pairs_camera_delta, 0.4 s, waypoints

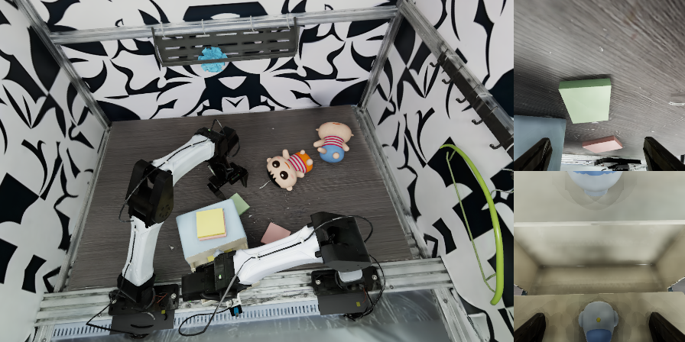R -99 273 807, -17 9 98, -94 29 -19, 87. L -78 72 966, 31 71 64, 77 -58 27, 78. Camera 909, -2 -55 -83

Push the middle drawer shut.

R: position x=-8 y=-12 z=+6 rotation rx=+0.1 ry=-0.5 rz=-1.6 grip=+1 | L: position x=+4 y=+22 z=+9 rotation rx=-4.8 ry=-1.8 rz=-0.6 grip=-1
